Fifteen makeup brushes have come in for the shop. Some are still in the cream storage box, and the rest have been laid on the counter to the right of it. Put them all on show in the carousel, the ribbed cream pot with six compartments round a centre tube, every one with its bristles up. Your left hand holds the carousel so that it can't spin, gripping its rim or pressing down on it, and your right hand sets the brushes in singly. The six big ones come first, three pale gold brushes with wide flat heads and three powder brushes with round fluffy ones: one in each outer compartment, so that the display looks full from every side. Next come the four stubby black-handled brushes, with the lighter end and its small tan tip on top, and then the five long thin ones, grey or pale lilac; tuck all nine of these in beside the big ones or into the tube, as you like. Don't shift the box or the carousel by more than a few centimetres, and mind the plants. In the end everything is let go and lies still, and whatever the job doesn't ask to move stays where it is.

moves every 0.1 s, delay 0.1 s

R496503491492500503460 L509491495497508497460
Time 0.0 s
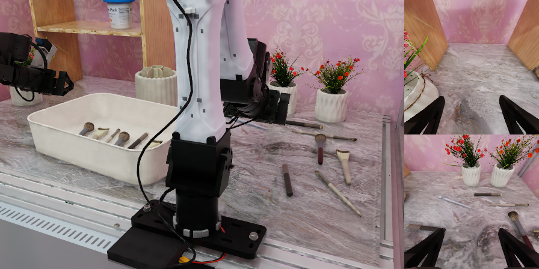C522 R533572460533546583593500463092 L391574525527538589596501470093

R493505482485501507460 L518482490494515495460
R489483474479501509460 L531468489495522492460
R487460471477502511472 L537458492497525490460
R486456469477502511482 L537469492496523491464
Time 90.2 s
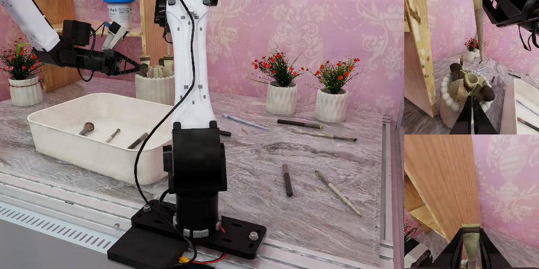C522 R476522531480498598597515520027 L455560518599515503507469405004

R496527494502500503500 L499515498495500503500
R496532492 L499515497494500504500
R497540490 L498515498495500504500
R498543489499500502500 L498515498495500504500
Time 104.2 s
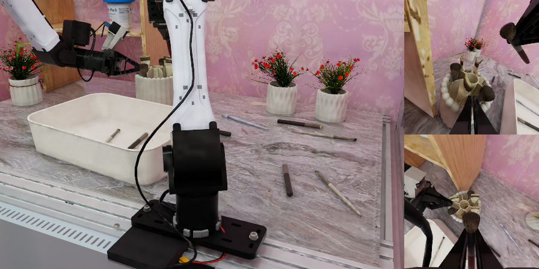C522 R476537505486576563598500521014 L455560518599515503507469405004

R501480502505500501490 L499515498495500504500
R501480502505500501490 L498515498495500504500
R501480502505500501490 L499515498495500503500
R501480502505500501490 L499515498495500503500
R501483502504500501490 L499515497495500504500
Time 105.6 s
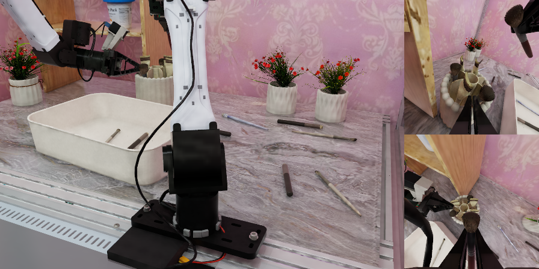C522 R476532505485573566598500521014 L455560518599515503507469405004

L499515498495500504500
R497494507508499501509 L499515497495500503500
R493486514516497502500 L499515497494500504500
R489483517523495503500 L498515498495500504500
R485481519528494504500 L498515498495500504500
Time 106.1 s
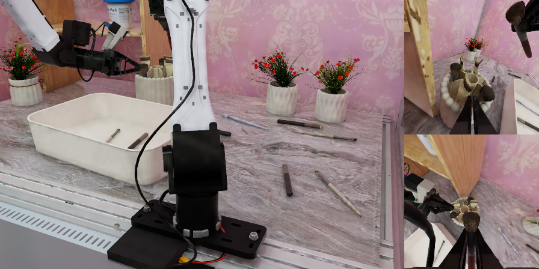C522 R475530506483568572597500523014 L455560518599515503507469405004

R482482520531493504500 L499515497494500504500
R481480520532493504500 L499515497494500504500
R479477520534492504500 L499515497495500504500
R476474518535492504500 L498515498495500504500
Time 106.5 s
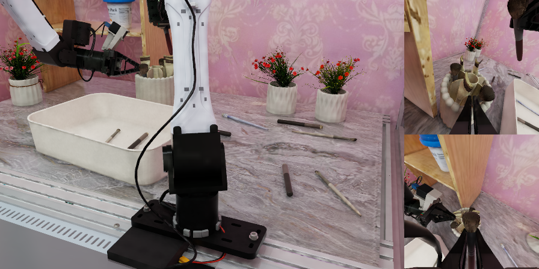C522 R472530510477548585596497528014 L455560518599515503507469405004

R475474516536492504500 L499515498495500504500
R476473514536492504500 L499515498495500503500
R476473511536492504500 L499515497494500504500
R477478510535493504500 L499515497494500504500
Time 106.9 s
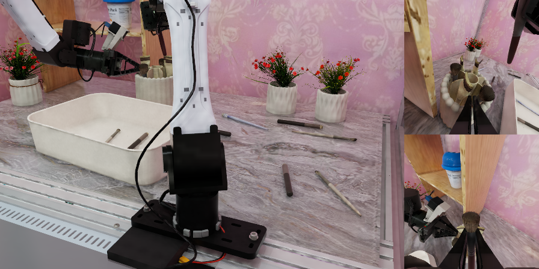C522 R467525513470520593594490533014 L455560518599515503507469405004

R477494510529493503500 L499515497495500504500
R477511510523494502500 L498515498495500504500
R482521507514495501500 L498515498495500504500
R487524503509496501500 L499515498495500503500
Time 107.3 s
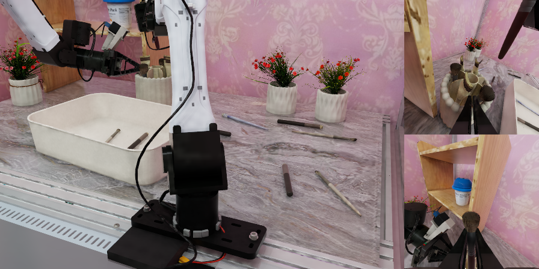C522 R461523517464497593592484535014 L455560518599515503507469405004

R493525499505498501500 L499515498494500504500
R497528498503499501500 L499515497494500504500
R499535498 L499515497495500503500
R500539498 L499515497495500504500
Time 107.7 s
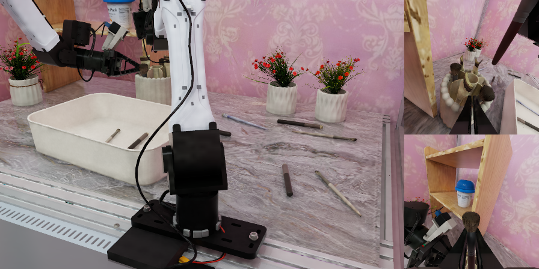C522 R460525516463491592592483536014 L455560518599515503507469405004

R502540498 L498515498495500503500
R502539497 L498515498495500504500
R503542496 L499515497495500504500
R505545496500500500500 L499515497495500504500
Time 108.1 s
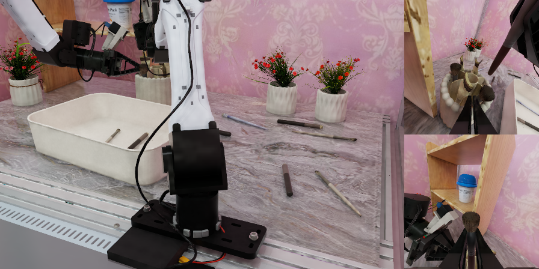C522 R460531515462491592592483536014 L455560518599515503507469405004

R508552496497500499500 L498515498494500504500
R508554496494501498500 L498515498494500504500
R507546495494501498500 L499515497494500504500
R504540494492501498500 L499515497495500504500
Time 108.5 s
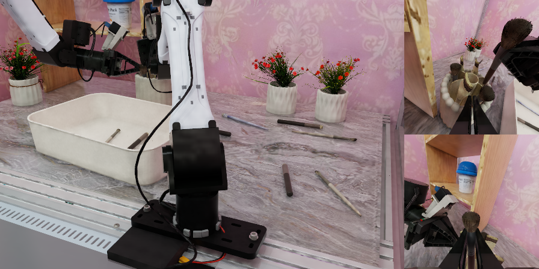C522 R462542514462494592591483537014 L455560518599515503507469405004

R503539494491501497500 L499515498495500504500
R504543494488502496500 L498515498495500504500
R504541495488502497500 L499515497495500503500
R504540494488502497500 L499515497494500504500
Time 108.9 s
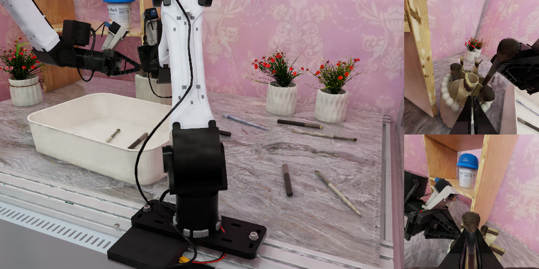C522 R463546513462498592591482537014 L455560518599515503507469405004

R504536494488502497500 L499515498494500504500
R504534493488502497500 L499515497495500504500
R504532493488503497500 L498515498495500504500
R504528492489503497500 L499515497494500504500
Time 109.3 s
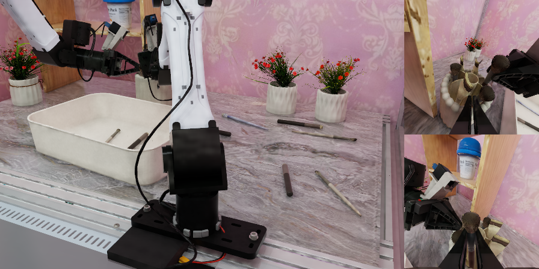C522 R463552512462507592591483539014 L455560518599515503507469405004

R504524492491503497500 L499515497494500504500
R503521492492503497500 L499515497494500504500
R503519493493502498500 L499515498495500504500
R503518494494502498500 L499515497495500504500
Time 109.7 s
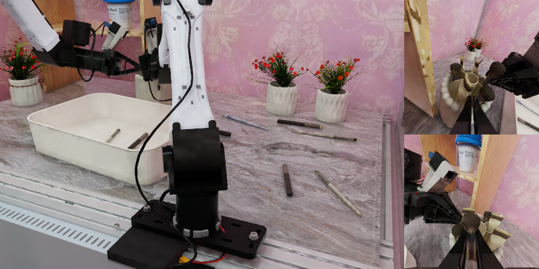C522 R464554511463512592591483538014 L455560518599515503507469405004

R503516495495502499500 L499515497495500504500
R502515495496502499500 L498515498494500504500
R503513495497502499500 L499515497495500503500
R503511496497502499500 L499515497495500503500
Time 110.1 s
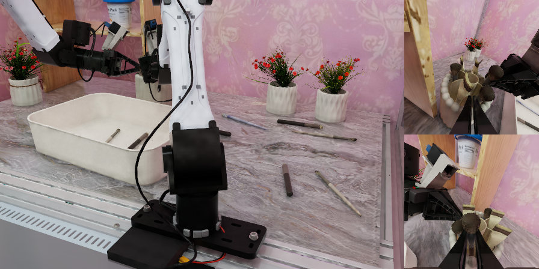C522 R464557510464515592591483538014 L455560518599515503507469405004

R502507498 L499515497495500504500
R501503499 L498515498495500504500
L499515497495500504500
L499515497494500504500
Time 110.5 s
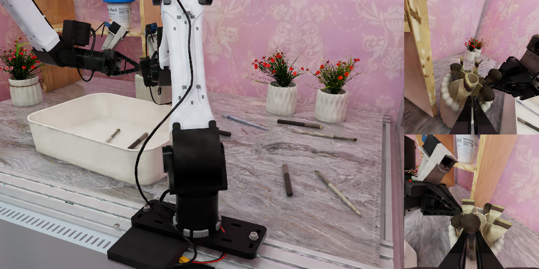C522 R465558510465517592591484537014 L455560518599515503507469405004

L498515498494500504500
L498515498494500504500
L499515497495500504500
R499499500500500500522 L499515497495500503500
R500499500501500500522 L499515497494500503500
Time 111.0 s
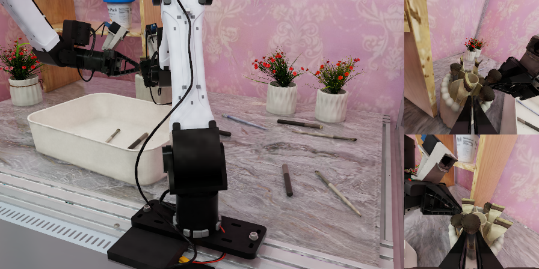C522 R465559510466517592592484537024 L455560518599515503507469405004

R499499500501499501512 L499515497494500504500
R500498501 L499514498495500504500
R499497501 L499514498495500503500
R498497501 L499514498495500503500
